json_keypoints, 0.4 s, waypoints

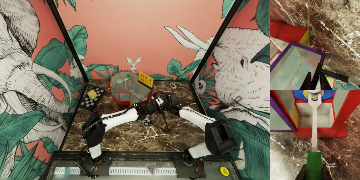R 349 -104 123, 48 56 -67, 76 -65 0, 24. L 273 45 137, 55 15 -82, -71 60 -37, 14. Camera -122 58 874, 65 0 -76, 1 -100 1
{"right": {"points": [290.7, -171.5, 203.1, 331.9, -89.7, 122.6, 365.1, -118.4, 122.4]}, "left": {"points": [207.4, 26.7, 235.4, 261.3, 54.8, 130.5, 285.6, 34.2, 143.0]}}

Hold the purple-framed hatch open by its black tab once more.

{"right": {"points": [258.5, -204.0, 205.9, 304.4, -127.9, 124.7, 319.9, -140.4, 124.2]}, "left": {"points": [206.7, 29.1, 233.8, 260.3, 58.1, 129.3, 282.9, 38.9, 140.3]}}
